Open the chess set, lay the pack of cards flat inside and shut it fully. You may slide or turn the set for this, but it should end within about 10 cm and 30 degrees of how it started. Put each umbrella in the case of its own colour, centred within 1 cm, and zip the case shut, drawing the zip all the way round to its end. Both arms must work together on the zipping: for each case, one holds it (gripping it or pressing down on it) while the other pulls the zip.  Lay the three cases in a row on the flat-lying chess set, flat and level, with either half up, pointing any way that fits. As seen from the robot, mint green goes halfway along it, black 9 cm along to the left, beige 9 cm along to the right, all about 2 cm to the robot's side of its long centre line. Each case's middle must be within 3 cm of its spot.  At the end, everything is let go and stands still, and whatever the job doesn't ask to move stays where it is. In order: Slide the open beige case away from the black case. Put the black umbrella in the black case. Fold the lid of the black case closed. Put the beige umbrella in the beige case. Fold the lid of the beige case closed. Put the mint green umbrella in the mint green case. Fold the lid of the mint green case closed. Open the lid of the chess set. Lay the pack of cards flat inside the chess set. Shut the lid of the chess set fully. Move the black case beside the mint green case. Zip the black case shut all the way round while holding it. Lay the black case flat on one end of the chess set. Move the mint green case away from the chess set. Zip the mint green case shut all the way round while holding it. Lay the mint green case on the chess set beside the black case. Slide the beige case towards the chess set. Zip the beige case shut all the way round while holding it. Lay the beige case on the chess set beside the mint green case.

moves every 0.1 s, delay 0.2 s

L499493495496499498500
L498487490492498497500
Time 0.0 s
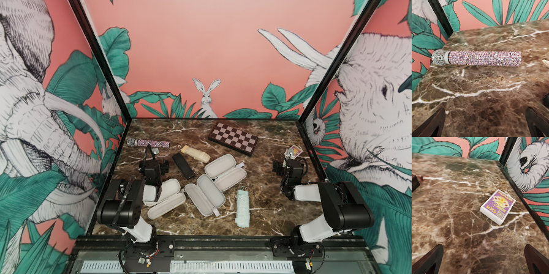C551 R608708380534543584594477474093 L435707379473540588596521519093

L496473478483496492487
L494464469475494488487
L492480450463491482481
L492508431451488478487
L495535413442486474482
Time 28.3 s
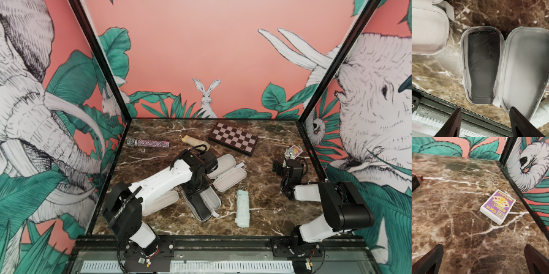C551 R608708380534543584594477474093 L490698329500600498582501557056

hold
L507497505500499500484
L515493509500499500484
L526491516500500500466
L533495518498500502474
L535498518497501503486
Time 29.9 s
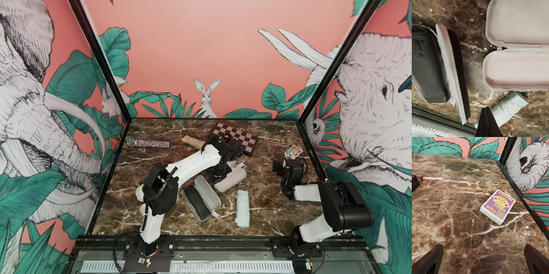C551 R608708380534543584594477474093 L514700344500600499583500556000

L490526492
L483511488
L478497485
L475489484502500497500
L471493481
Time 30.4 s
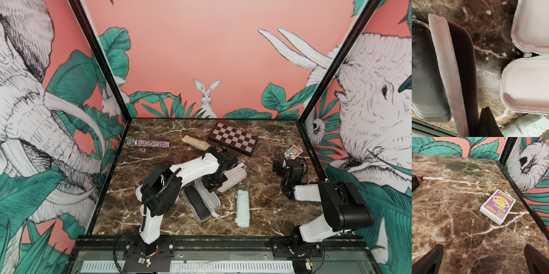C551 R608708380534543584594477474093 L509709339499600497583503556000

L467498479
L466506479
L469509480
L475516484
L480520487
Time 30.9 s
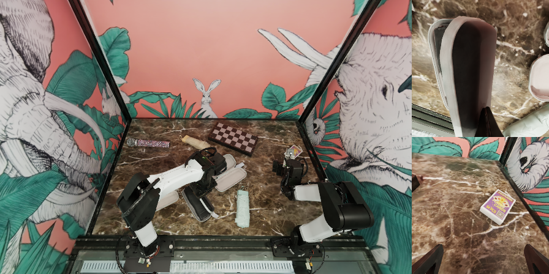C551 R608708380534543584594477474093 L496706331500600498582501557000

L487524492
L492525496
L497524499
L499523501
L501516502
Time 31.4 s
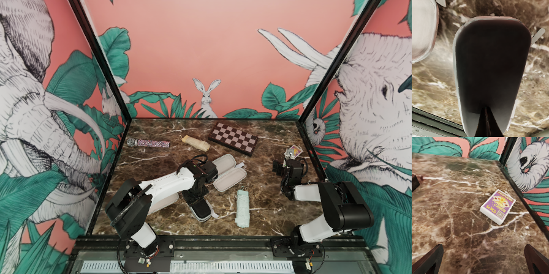C551 R608708380534543584594477474093 L489713326498600497582503557000

L501512502
L501504501
L500497501
L501480501
L501464502
L500457501
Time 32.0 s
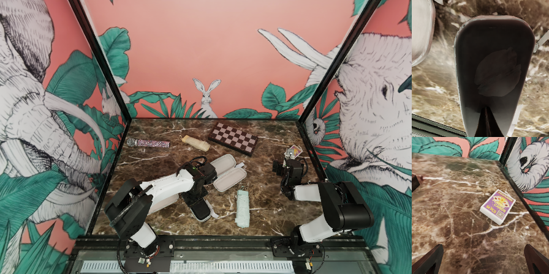C551 R608708380534543584594477474093 L489714327499600498582502557000

L497461497
L493477493497502503500
L492488492496502504500
L493496493497502503500
L496499495498501502500
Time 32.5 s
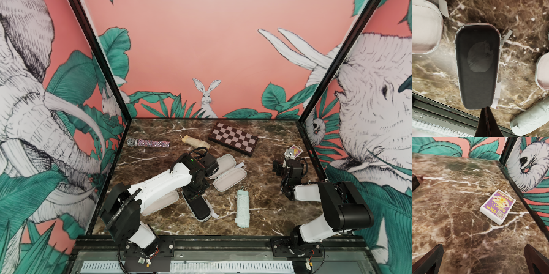C551 R608708380534543584594477474093 L491699328502600500582499557000

L498500497
hold
hold
hold
L501499508500499500514
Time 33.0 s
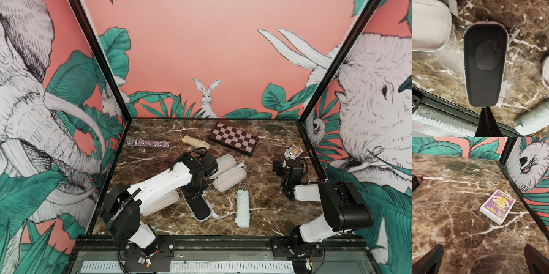C551 R608708380534543584594477474093 L490699327500600498582501557000

L501498517500498499507
L503497537501494499513
L504499552501490499507
L505503565500488499520
L504504571501487499515
L503505575501487499522
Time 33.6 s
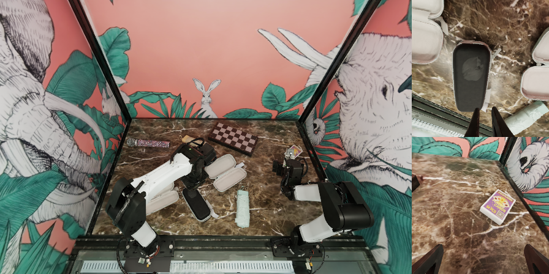C551 R608708380534543584594477474093 L491696342503600502575497566022

L501506575501486499515
L498507574501486499522
L495509573500485499515
L493517569499484499520
L492525565499484499513
